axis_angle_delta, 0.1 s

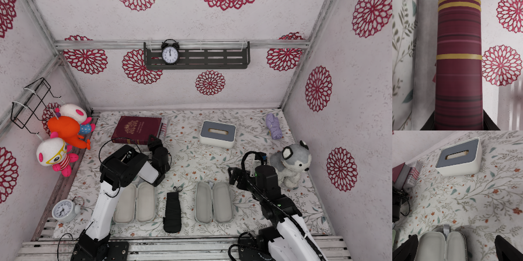R 245 -228 154, 78 28 -56, 0 -89 -45, 93. L 486 162 68, 92 40 -5, 5 3 100, 42. Camera -147 -47 888, 64 -1 -77, -2 -100 0

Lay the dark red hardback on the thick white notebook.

right position: 0.0 0.0 0.0
left position: -0.1 -0.1 0.2; rotation: -0.91 -0.40 0.06 0.5; gripper: 7.4
